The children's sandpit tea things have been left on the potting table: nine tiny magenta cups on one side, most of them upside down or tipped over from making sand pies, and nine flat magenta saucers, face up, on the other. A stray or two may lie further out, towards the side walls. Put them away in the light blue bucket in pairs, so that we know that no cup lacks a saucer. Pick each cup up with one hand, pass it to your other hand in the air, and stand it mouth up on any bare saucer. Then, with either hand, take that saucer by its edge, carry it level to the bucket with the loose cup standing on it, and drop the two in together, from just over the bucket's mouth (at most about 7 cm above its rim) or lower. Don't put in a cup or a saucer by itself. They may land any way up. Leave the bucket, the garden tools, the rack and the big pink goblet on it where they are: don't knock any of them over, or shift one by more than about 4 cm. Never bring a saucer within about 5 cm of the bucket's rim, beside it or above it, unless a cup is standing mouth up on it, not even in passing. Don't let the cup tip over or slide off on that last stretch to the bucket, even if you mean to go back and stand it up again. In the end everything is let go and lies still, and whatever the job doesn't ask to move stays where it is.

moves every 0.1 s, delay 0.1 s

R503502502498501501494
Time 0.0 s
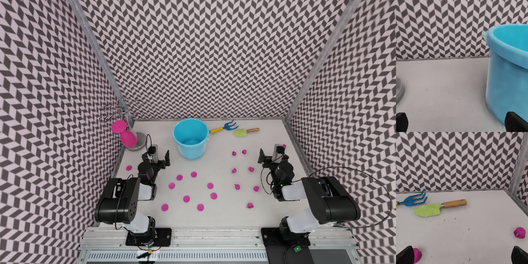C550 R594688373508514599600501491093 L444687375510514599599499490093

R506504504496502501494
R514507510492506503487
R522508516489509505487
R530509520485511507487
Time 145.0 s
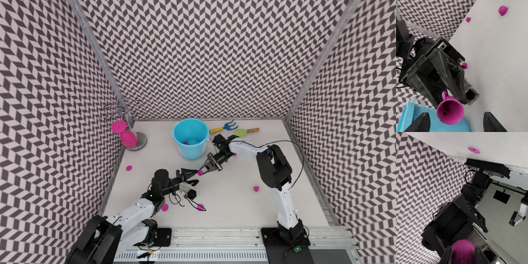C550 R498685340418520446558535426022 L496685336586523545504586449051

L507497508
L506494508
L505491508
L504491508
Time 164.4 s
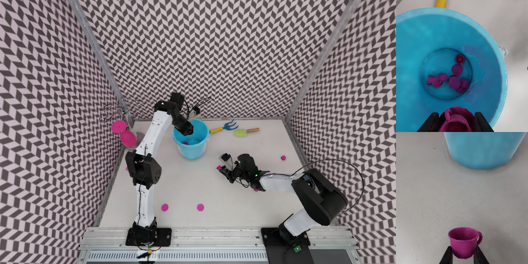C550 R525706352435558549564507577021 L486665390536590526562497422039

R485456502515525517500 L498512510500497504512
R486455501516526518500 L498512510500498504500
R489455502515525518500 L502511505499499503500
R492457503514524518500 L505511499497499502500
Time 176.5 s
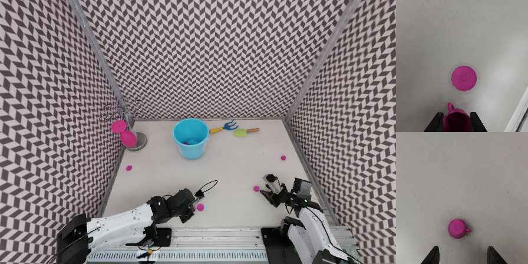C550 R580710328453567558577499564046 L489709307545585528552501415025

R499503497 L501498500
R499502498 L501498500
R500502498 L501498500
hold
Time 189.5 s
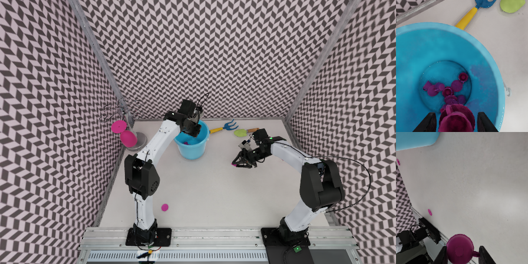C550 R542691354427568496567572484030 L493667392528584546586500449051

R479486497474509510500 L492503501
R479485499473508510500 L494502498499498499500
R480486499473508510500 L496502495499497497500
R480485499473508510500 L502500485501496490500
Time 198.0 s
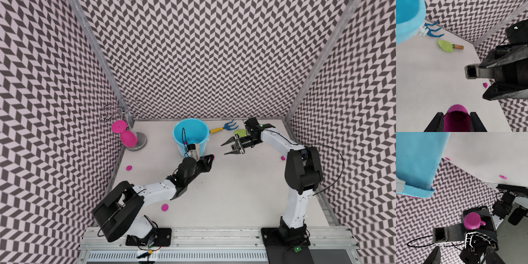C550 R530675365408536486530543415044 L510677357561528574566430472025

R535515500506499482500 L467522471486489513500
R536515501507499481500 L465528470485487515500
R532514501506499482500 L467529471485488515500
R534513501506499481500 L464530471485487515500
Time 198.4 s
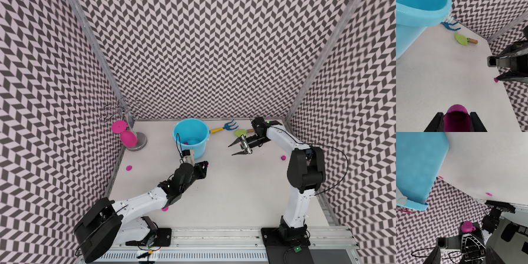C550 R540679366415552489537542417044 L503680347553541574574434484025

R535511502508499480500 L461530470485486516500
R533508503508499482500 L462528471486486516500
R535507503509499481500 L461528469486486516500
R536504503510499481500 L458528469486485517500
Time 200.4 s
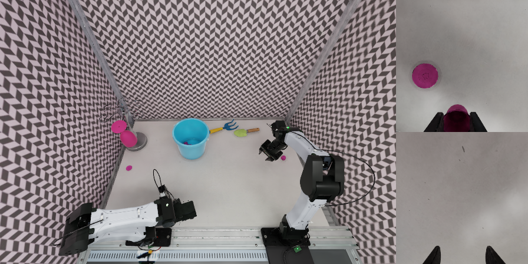C550 R588701370483598514565521427044 L465707306489590543588489546025

R513490508507500493500 L478499494498497509500
R508489505506500495500 L480498495498498508500
R506490503505500496500 L481498496499499508500
R506490502504500497500 L481498496499499509500
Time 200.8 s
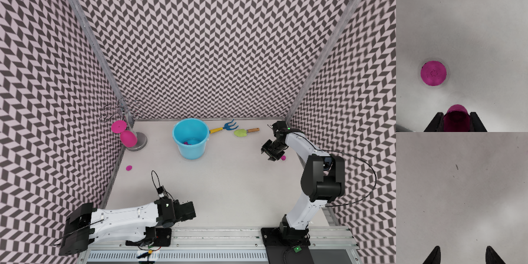C550 R592701371489598517566520428044 L463707305487590541587491548025

R505491503503500498500 L482498497499499508500
R503495502 L485498498499499507500
R502498501 L489498499500500505500
R501498501 L493499500
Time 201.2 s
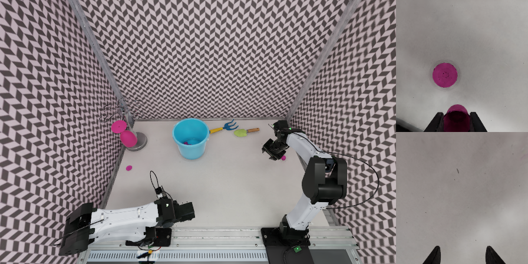C550 R593699371491598520567520429044 L459707304481590539587498549025

R501498501 L497499501
R500499501 L499499502
R500498501 L500499502
R500498501
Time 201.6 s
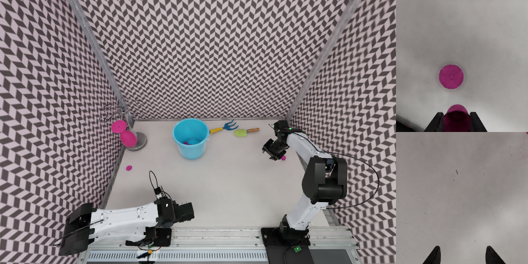C550 R593699371491598520567520429044 L458707304479590539587499548025

R500499501
R500498501
R499499501
hold
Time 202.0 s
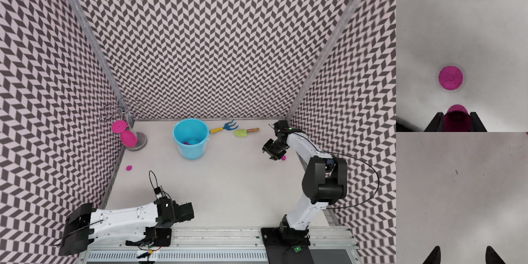C550 R593699372492598520567520429044 L458707304480590540587499548025

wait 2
R503501501501500498500
R507503501502500496500
R519507503504500490500
R529511503506500485500
R538517503507501481500
R542519504508501478500
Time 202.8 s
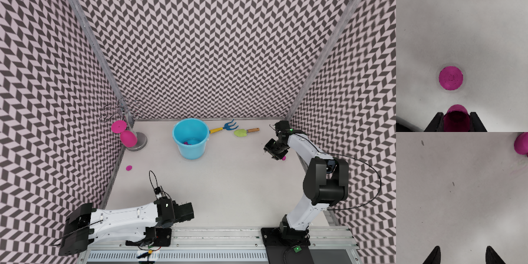C550 R599701372502597525569517429044 L458707304480590540587499548025

R544518507509501477500
R543514509510501477500
R533509509509500482500
R529506509508500484500
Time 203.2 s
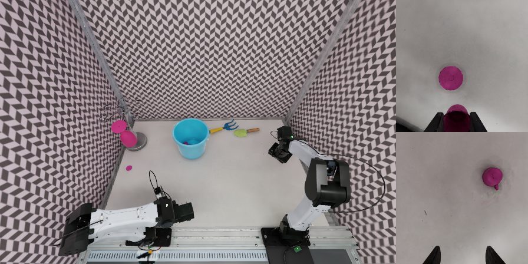C550 R611706373520593531571508430044 L458707304480590540587499548025

R525505509508500486500
R524506506507501487500
R522506504505501488500
R518505503504501490500
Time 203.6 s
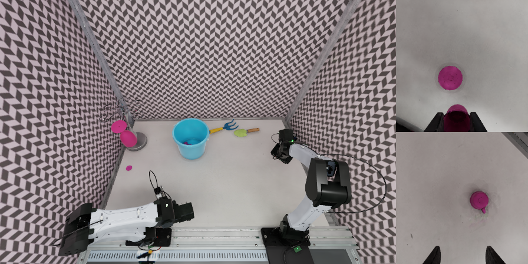C550 R617708375530588536572504430044 L458707304480590540587498548025

R513503503504501492500
R512506501503501493500
R512507499502501494500
R513507499502501494500
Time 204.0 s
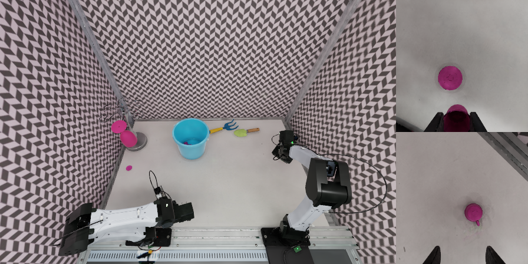C550 R620708376535585539572502431044 L458707304480590540587498548025

R513507499502501494500
R510507499501501495500
R507507498501501496500
R505507498500501497500
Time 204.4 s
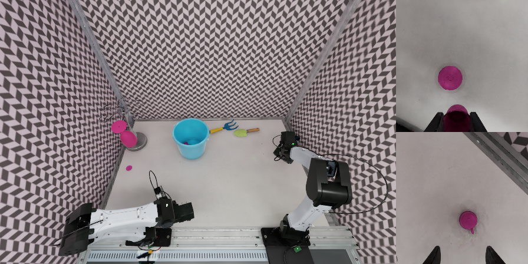C550 R622708376538583541572501431044 L458707304480590540587498548025

R503508497
R503508496
R503508496
R502508497
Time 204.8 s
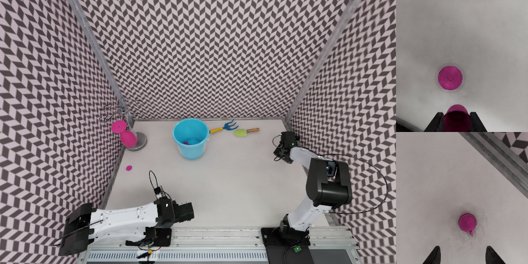C550 R623708376539582541572500430044 L458707304480590540587498548025

R502506498
R501504499
R500505499
R500505499
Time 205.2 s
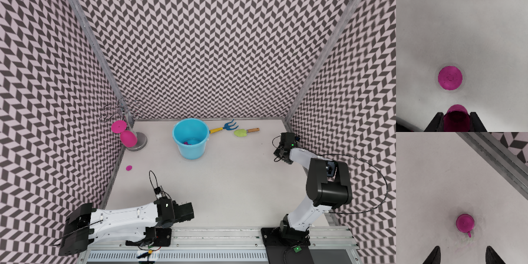C550 R623708376540582541571500430044 L458707304480590540587498548025

R500504499
R500504499
R500502499
hold
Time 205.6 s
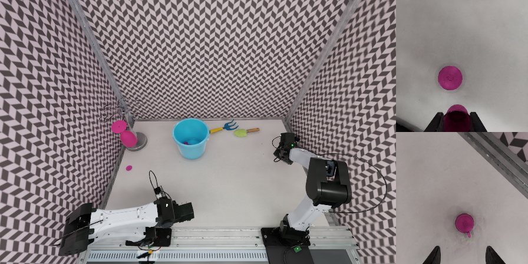C550 R623709376540582540571499430044 L458707304480590540587498548025

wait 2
R502505501 L494504506499496500500
R505509503 L488507513499492500500
R507513506500501500500 L485511515499488500500
R508514509501502500500 L488511515499488500500
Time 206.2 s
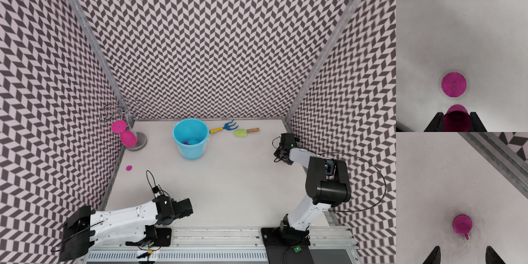C550 R625712376541583539571498429044 L454709307475590537582499557025

R508513511 L494511511499489500500
R509510513503502500500 L498510509499488499500
R508506515504502500500 L501510505498491499500
R507504516504501500500 L502509503499492498500
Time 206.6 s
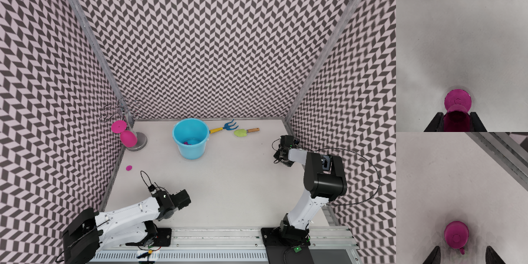C550 R627719376541584536569497428044 L452712310470590533574501567025

R505499516505500500500 L503507501499495498500
R504496515505500500500 L503505500500496498500
R503494513504500500500 L502506499499497498500
R501494511504500500500 L501507499499498498500
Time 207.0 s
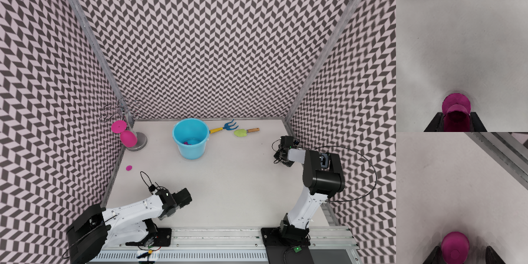C550 R628721378542583536569497427044 L452713310469590532572500569025

R500494510503500500494 L501507499
R500494509503499500494 L502507499
R500494508503500500489 L502507499
R500495507503500500493 L502507499
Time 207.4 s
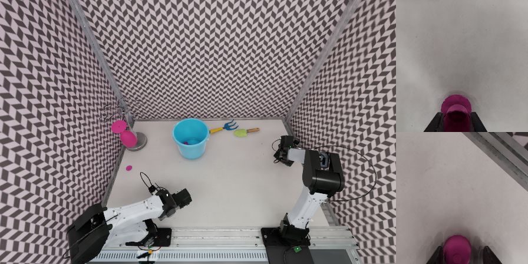C550 R629721378542583537569498427037 L452714310469590532572500569025

R499496506502500500492 L502506498
R499498504501500500495 L502505499
R499499502501500501487 L502504499
R499500500500500501487 L501503498
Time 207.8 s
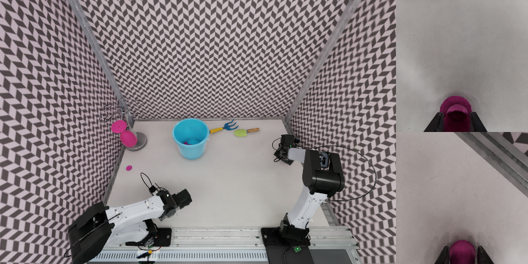C550 R629719380542582539569499427023 L452716311469590532572500569025

R498501499500499501491 L501502498
R498501499500499501492 L501502498
R499501499500499501494 L501502498
R499501499500500501494
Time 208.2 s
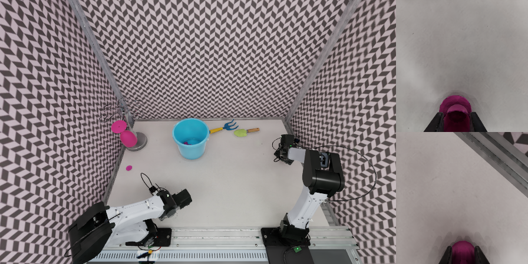C550 R629719380542582539569499427022 L452716310470590531572500570025

R500495502500500500504
R500488505
R501482508 L500500500500499500526
R502477510 L499500500500499500526
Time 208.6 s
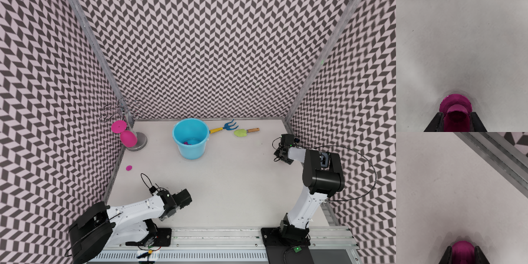C550 R629717382542582540569500427022 L453716310470590531571500570034

R501480507 L500500500500500500516
R500484502 L500499501
R499490498 L500502500
R499493497 L499505500
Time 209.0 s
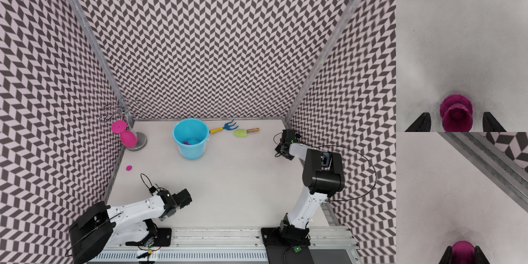C550 R630713385542581540569500427022 L452716310470590530571500570050

R499493498 L499509500
R500492499 L499510500
R500491500 L500510501
R500491501 L501509502
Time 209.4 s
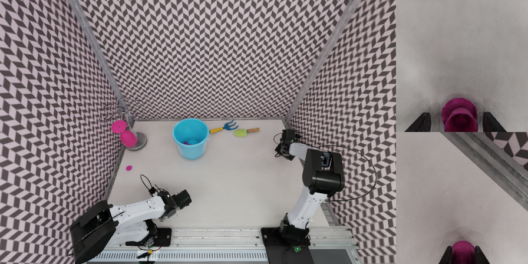C550 R630714384542582538569499427022 L452719309469590530571501571050

R500491501 L501507502
R500492501 L502505501
R500493500 L502504501
R500495500 L502504501
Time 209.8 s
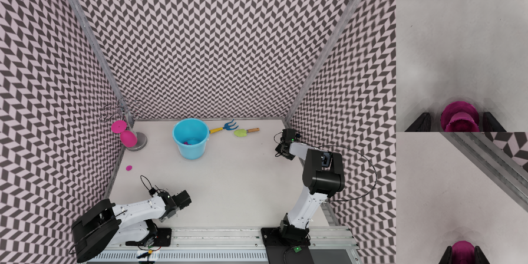C550 R630713384542582538569499427022 L451720310469590530570501571050

R500497500 L502503501501501500494
L502503502501501500494
L502503502501501499493
L502503501
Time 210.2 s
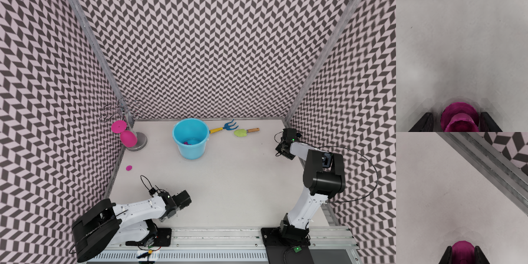C550 R630711384542582539569499427022 L451720310469590530570501571044

L503503501
L503504500
L503504500
L503503500
L503503500500501499494
L503504500500501499494
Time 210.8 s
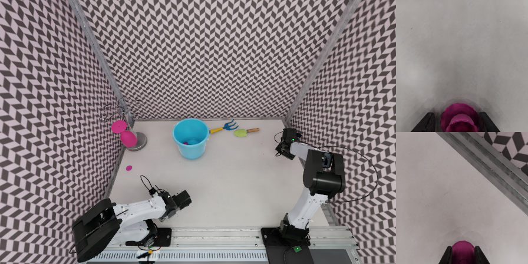C550 R630711384542582539569499427022 L451720310468590531570501571039

L503504500500501499488
L503503500500501498491
L504503500500501498493
L504503500499501498494
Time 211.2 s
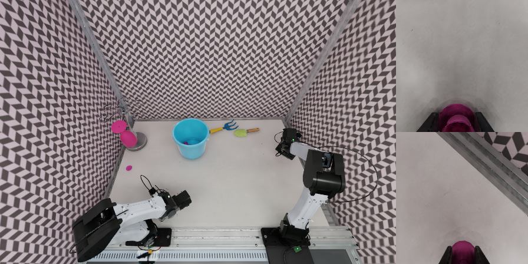C550 R630711384542582539569499427022 L451720310468590531570501571035

L503503499499501498494
L506497502499501498504
L508492503
L509491503
L509487504
L507485504
L504485503
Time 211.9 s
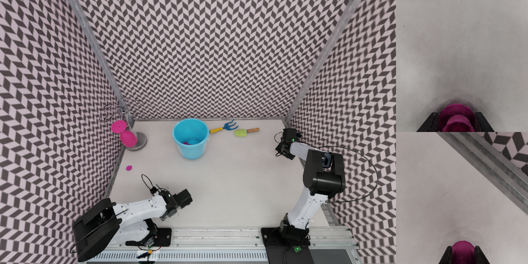C550 R630712384542582539569499427022 L454719311471591531570498571035

L502485502
L500487501
L500487501
L501486501
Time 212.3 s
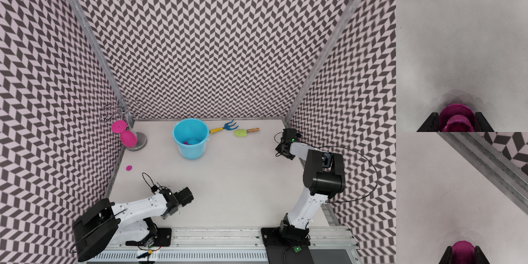C550 R630712384542582539569499427022 L455717312471591531570498571035

L501487501
L500489500
L498492499
L498493499
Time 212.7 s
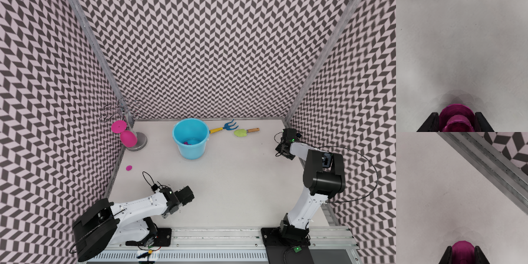C550 R630712384542582539569499427022 L455715312471591530570499571035

L499493500
L499493500
L500494500
L499496500
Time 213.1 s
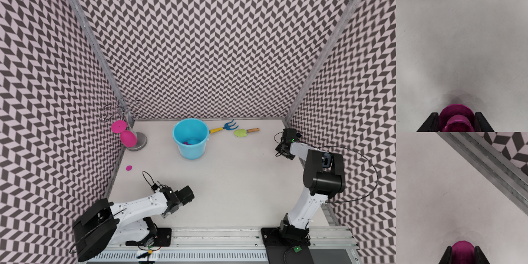C550 R630712384542582539569499427022 L455714312470591530571500571035

L499497500
hold
hold
hold
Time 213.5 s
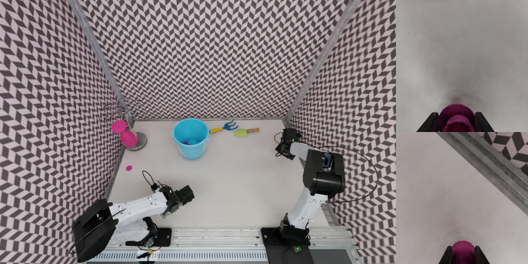C550 R630712384542582539569499427022 L455713312469590530571501570035

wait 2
R497500500499500502500 L501497504
R494499499498499503500 L502495507
R486498498497499507500 L505487516501502500500
R478496497495498510500 L505481523501503500500
R471494498495498514500 L507476529500505501500
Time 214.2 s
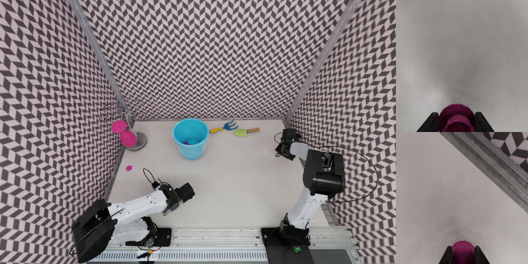C550 R628712382540584536568498427022 L457710316472591531571498570035

R466492499495497516500 L507475532499507503500
R467493497495497515500 L505478529499508504500
R468493495495497515500 L505479529499508504500
R467492494494497516500 L505477529499508503500
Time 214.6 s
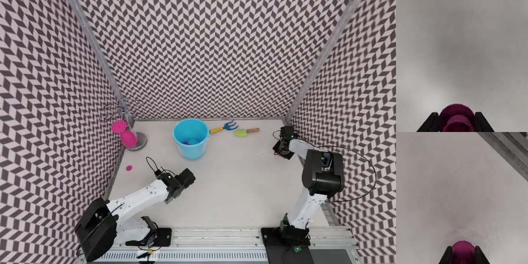C550 R621712382530590532570503429022 L461701326474591533575497566035

R467491495495497516500 L505477530499508503500
R466490496495497516500 L506475531499508502500
R465491495494497516500 L507476530498508503500
R466491494494498516500 L508477529498507502500
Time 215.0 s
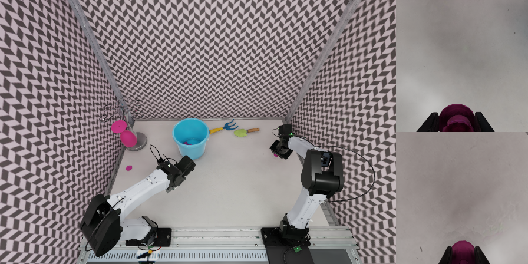C550 R613710381518594528571508430022 L463691337475590536579498561034

R466492494494498516500 L509477529498507502500
R465494492493498517500 L508477529497507501500
R466495492493498516500 L508478528497507501500
R465495492492497516500 L509479529497507501500
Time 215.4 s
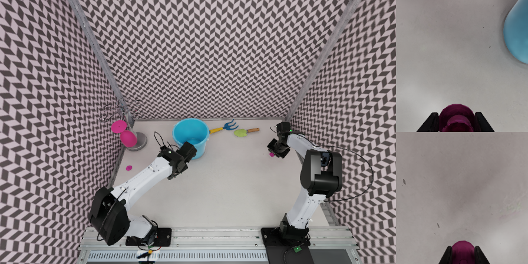C550 R606708380506597525571513431022 L466682347476589538582498557034

R465496492492497517500 L509479530497507501500
R465498491491497517500 L510481530497507500500
R465500490490498517500 L510482532498507500500
R464502489489498517500 L510483533498507500500
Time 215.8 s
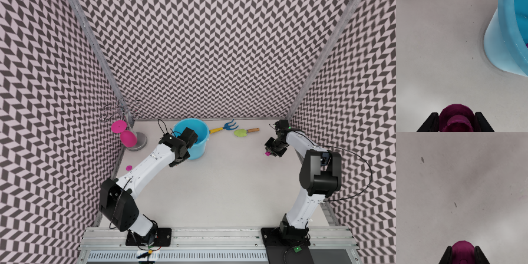C550 R599705379496597523570519432022 L469674356477589539585499552034

R465504489489497516500 L511485533498507500500
R464504489489497517500 L512488536498507500500
R464503489489497517500 L513491538497508500500
R465502490489498517500 L512494538497507500500
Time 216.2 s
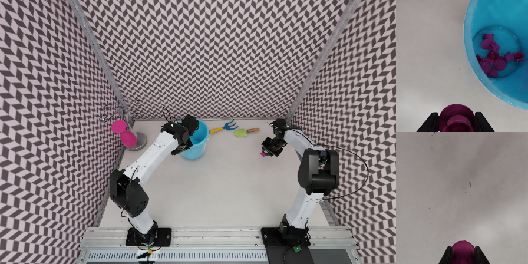C550 R591704378483597516570524432022 L473666369480589540589499546034

R464501489489498517500 L513499540498507500500
R463500489489497518500 L513503541498507500500
R465500488489497517500 L513506539498507499500
R462499488488497518500 L512509538498507499500
